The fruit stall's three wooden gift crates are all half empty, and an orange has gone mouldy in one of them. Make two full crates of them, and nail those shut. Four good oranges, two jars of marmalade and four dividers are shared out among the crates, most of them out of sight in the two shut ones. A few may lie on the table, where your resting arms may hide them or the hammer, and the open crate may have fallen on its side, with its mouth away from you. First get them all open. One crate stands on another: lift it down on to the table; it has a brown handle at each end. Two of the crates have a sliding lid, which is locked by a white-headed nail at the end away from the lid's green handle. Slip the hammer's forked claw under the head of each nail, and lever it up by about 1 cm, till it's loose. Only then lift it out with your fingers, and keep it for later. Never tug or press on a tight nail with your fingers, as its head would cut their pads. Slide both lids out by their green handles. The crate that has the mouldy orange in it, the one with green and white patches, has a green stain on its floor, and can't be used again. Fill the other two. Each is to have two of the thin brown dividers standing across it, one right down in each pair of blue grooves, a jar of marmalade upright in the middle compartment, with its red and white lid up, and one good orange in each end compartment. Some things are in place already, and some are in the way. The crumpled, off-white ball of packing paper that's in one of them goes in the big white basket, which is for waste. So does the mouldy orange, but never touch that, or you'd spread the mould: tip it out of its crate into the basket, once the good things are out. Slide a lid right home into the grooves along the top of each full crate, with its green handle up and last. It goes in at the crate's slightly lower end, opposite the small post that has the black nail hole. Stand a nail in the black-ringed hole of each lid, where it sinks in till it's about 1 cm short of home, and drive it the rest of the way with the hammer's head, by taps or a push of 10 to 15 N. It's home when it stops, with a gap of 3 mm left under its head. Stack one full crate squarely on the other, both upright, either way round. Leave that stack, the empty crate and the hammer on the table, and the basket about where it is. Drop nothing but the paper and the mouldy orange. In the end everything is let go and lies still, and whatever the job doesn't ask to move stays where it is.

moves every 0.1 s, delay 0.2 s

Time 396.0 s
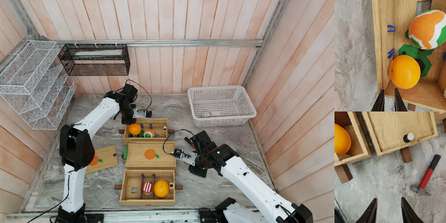C551 R528690328473593527530482594035 L456694393513595527502527404012

L499502501
hold
hold
hold
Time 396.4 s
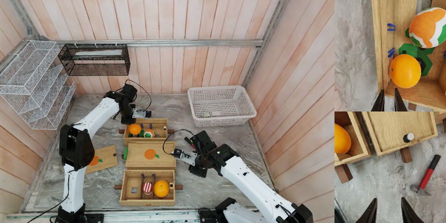C551 R528690328473593527530482594035 L456695393512596527501527404012

hold
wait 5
L500504503501500499500
L501510505502500499500
L500517504
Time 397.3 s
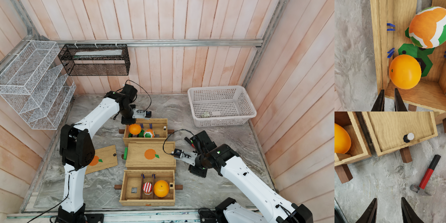C551 R528690328473593527530482594035 L456695393512595527501527404012

L499523500
L499521497499500500500
L499516496
L499509494499500500500
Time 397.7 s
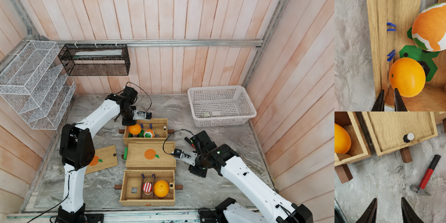C551 R528690328473593527530482594035 L456701394513595527502527404012

L499506490
L498504485496500501500
L497503481495500501500
L496503477494500501500
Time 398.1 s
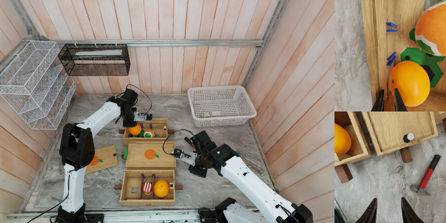C551 R528690328473593527530482594035 L456703395514594530502530405012

L496503474494500501500
L497504472493500501500
L498505473493500501500
L496507467490500502500
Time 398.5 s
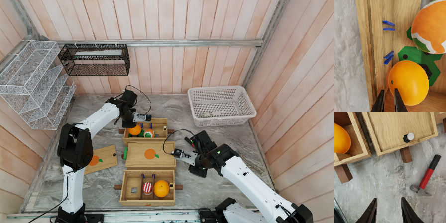C551 R528690328473593527530482594035 L455702393513595530502530404012

L494509460486500502500
L495502458480500503500
L496495458476501503500
L500485472476500502540
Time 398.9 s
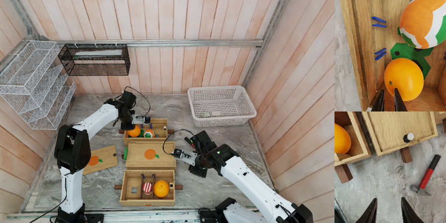C551 R528690328473593527530482594035 L454703387513596524502524403012

L503479487479500500540
L503484491483500500540
L499491487485500500524
L494499480487499502514
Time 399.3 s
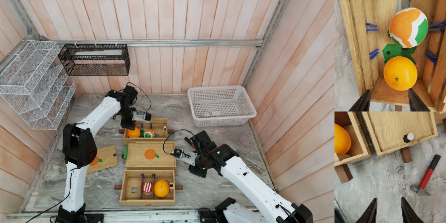C551 R528690328473593527530482594035 L457695388514598511501511401061

L495502482490499502500
L496502484492500501500
L498502489494500501500
L499502491495500500500
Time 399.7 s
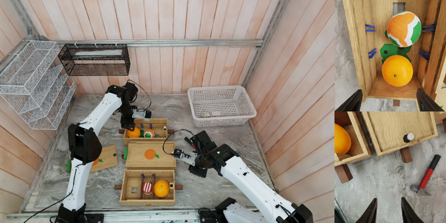C551 R528690328473593527530482594035 L456695386513599504501504400075

L499502493496500500500
L499502493497500500500
L499501495
L499501497
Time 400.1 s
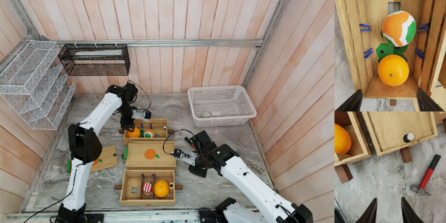C551 R528690328473593527530482594035 L456695384513599501501501400075

L499501497
L499501498
hold
hold
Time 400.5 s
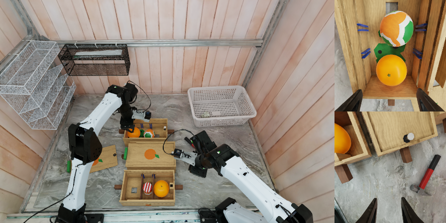C551 R528690328473593527530482594035 L456695383513599500501500400075

hold
L500498501
L500498501
L500498501
L500498501
L500498501
L501504504502500500500
L502510507503500500500
L502516506503500500500
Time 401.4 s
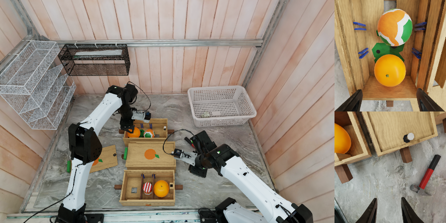C551 R528690328473593527530482594035 L455696383513599499501499400075

L502517506503500500500
L501517505504500500500
L502513506505500499500
L502507506505500499500
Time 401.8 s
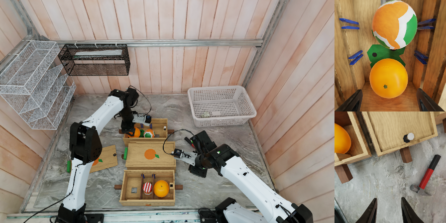C551 R528690328473593527530482594035 L455705383512599497501497400075

L502500508506500499500
L502498508506500499500
L502498506505500499500
L501498505504500499500
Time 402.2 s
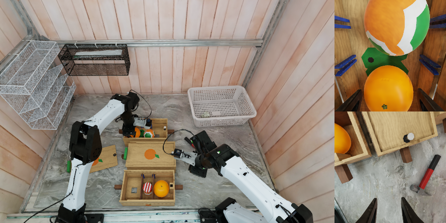C551 R528690328473593527530482594035 L455710383512599497501497400075

L501497505504500499500
L501498503504500500500
L500499502503500500500
L501496503503500500500
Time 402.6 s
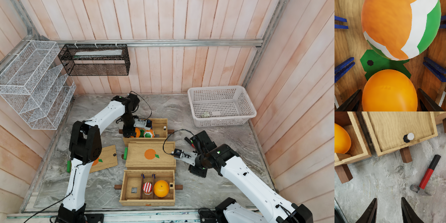C551 R528690328473593527530482594035 L455713383512599498501497400075

L501492504504500500500
L501491503503500500500
L501491503503500500500
L500491503503500500500
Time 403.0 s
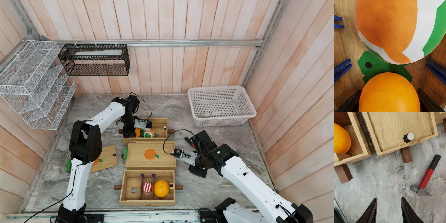C551 R528690328473593527530482594035 L455714383512599498501498400075

L501490503503500500500
L500491503503500500500
L500492502
L500495502
hold
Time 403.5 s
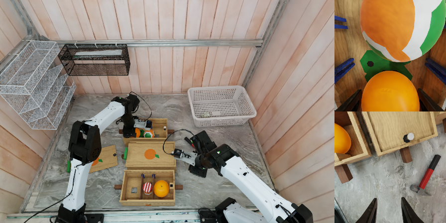C551 R528690328473593527530482594035 L455712383513599500501500400075

hold
hold
hold
hold
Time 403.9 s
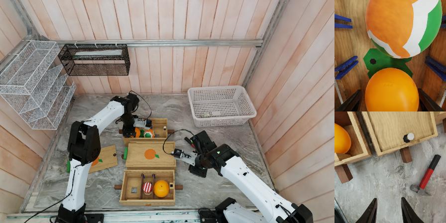C551 R528690328473593527530482594035 L455712384512599501501500400075

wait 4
L501501500500500500495
L501501500500500500495
L500502500500500500490
L500501500500500500490
L500501500500500500490
L500501500500500500490
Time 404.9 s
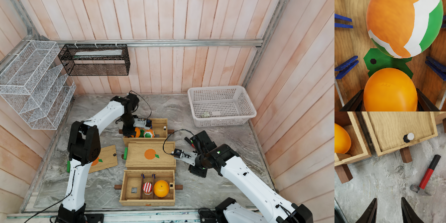C551 R528690328473593527530482594035 L455712384512599501501501400065

L500501500500500500490
L500501500500500500495
L500501499499500500495
L500501499499500500495
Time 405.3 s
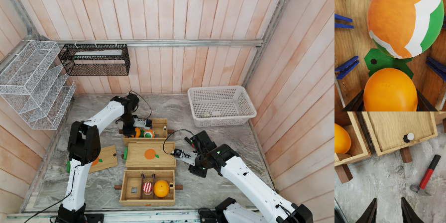C551 R528690328473593527530482594035 L455712384512599501501501400063

L500501499499500500505
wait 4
L498490495498500501500
L497478492496500501500
L497468492496500501500
L497464492496500501500
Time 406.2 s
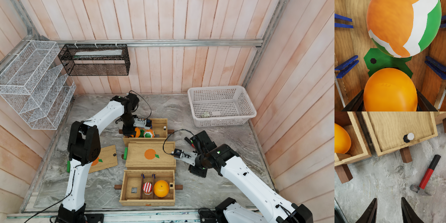C551 R528690328473593527530482594035 L455709383512599500501500400064

L497464491497500501500
L497465491497499501500
L499457484499499501500
L502449478502498500500
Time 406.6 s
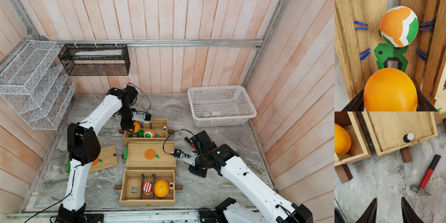C551 R528690328473593527530482594035 L455695384513599503502503400064

L502450458
L505446441502498501500
L506450428501498502500
L506460424500498502500
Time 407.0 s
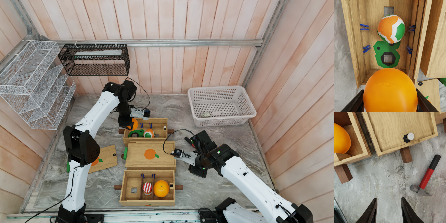C551 R528690328473593527530482594035 L456683375512599503503503400064

L506479425498497504500
L506492427497496505500
L508501429498496505500
L509504432499495503500
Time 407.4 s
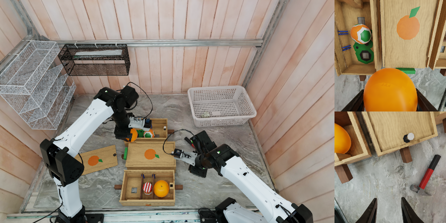C551 R528690328473593527530482594035 L460672350510600501502501400064

L510512435502495501500
L511519439504495499500
L509532445504497500500
L508541452504498500500
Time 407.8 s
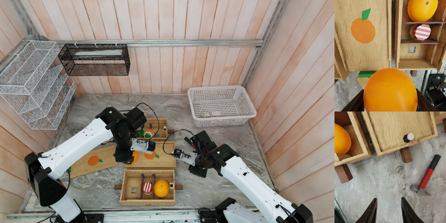C551 R528690328473593527530482594035 L463677324505600497501497400064

L506540471504497500500
L505535486504497499500
L505522499505497498500
L504515502505498497500
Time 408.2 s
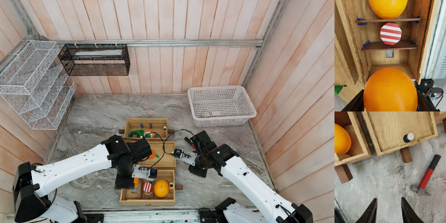C551 R528690328473593527530482594035 L464690309500600495500495400064

L503506502504499497500
L502502501504499498500
L501499502503500498500
L500499501503500498500
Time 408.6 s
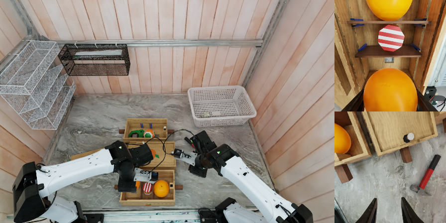C551 R528690328473593527530482594035 L464694309501600497502497400064

hold
hold
hold
hold
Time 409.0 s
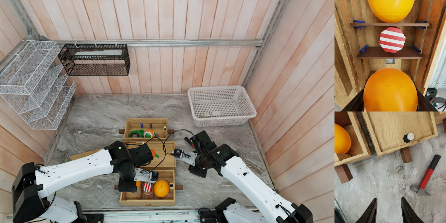C551 R528690328473593527530482594035 L464694310502600499502499400064

hold
hold
hold
hold
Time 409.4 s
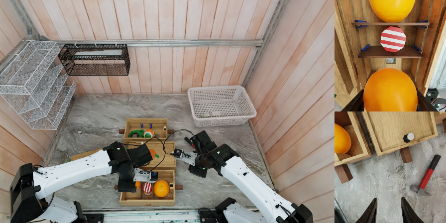C551 R528690328473593527530482594035 L464694310503600500502500400064

L501507501
L503513503501500499500
L502520502
L502522503
L502524502
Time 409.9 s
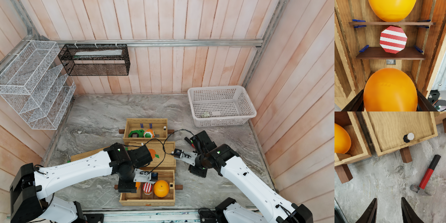C551 R528690328473593527530482594035 L464697310502600500502500400064

L503523503
L504518503
L505515504501501499500
L504514504
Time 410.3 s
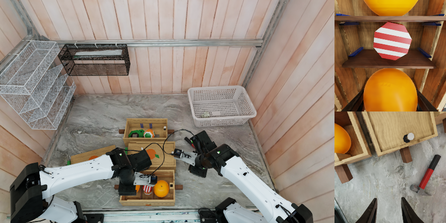C551 R528690328473593527530482594035 L463704309503600501502501400064

L502515502
L501516501
L501515501
L501512501
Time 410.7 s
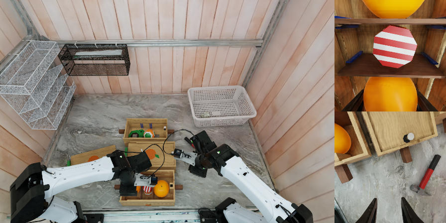C551 R528690328473593527530482594035 L464707310504600502502502400064

L501511501498501502500
L500512500498501503500
L499511500498500503500
L499509500
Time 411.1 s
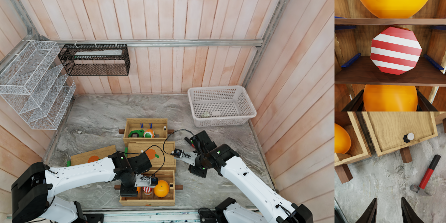C551 R528690328473593527530482594035 L464709310504600502502502400064

L499506500
L499506500
L499506500
L499505500
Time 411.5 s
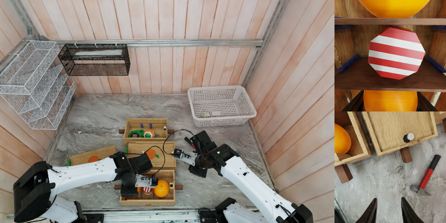C551 R528690328473593527530482594035 L464710310504600501502501400064

L499503500
hold
hold
hold
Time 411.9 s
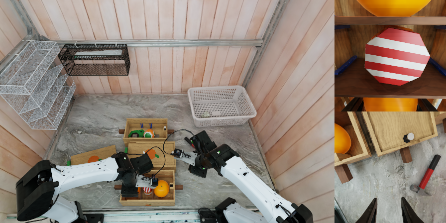C551 R528690328473593527530482594035 L464711310502600501502501400064

R489493520498508501495 L500500500500501500514
R478487541496517502495 L500500500500501500506
R469481559496522503500 L500500500
R467482566496524504500
R467483564498523504500
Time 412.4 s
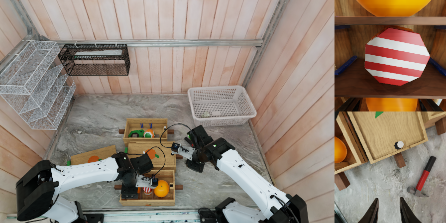C551 R523688338476594525540486591031 L464711310502600501502501400070

R467482564499524504500
R467488564498525504500 L495486497499500502500
R468495563496526504500 L491471495498499504500
R467504563496527504500 L495456496498495502500
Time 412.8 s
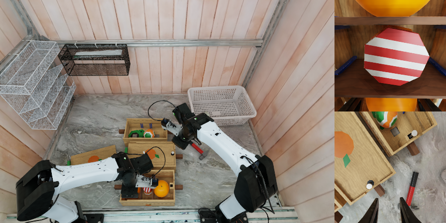C551 R510682360477593528559491580031 L464711310502600500501500400070

R467511563496528505500 L501445499500490499500
R476521546496525504500 L511448497501481498495
R485528530496522503500 L517454493501473499495
R494526512496517501500 L512466494500468500490
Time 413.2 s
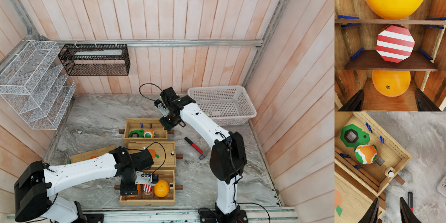C551 R498684381479592531578497563031 L465699310502600500508500400067

R495518509499512501500 L503476497499464501490
R496510508501508501500 L483486503498462502490
R497507507501505500500 L472489508498462501490
R498508505501503499500 L457492514499462500490
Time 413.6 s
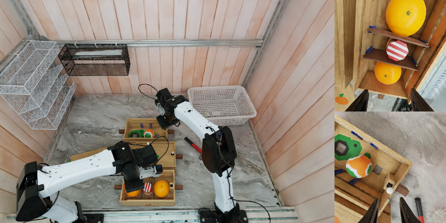C551 R497690383481594530585500552031 L469691309502600501535500406054

R499508504 L446495516500463499490
R499508504 L437499516500465499490
R499508504 L435503518501467498490
R499508503 L435507519501470498492
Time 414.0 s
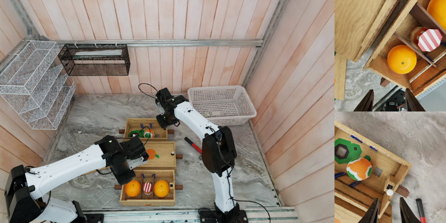C551 R497690383481593531586500551031 L453691317501600501568500427038

R499506501 L436509520502472498500
R500503500 L438510522503475498500
L439512523504477498500
L439513524504478498500
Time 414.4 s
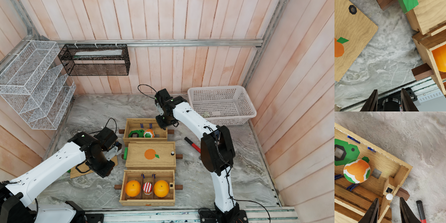C551 R497692384483593531587499550031 L429695323500600500591500458031

L439514525505478498500
L438516526504477499500
L438520525504477499500
L439523524503476499500
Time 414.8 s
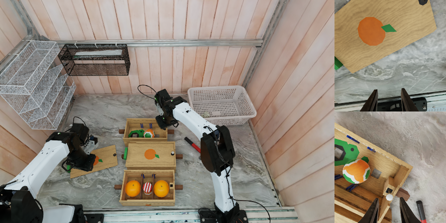C551 R497692384483593531587499550031 L407700330500600502599500488031

L439524523503475500500
L449520520503478500500
L458514520504481501500
L470505520506486502500
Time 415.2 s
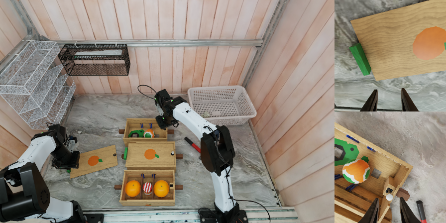C551 R497693384483594531587499550031 L387710333501600498599499517031

L477502517505489501500
L486499513504492501500
L491496510504495501500
L496495509504497501500
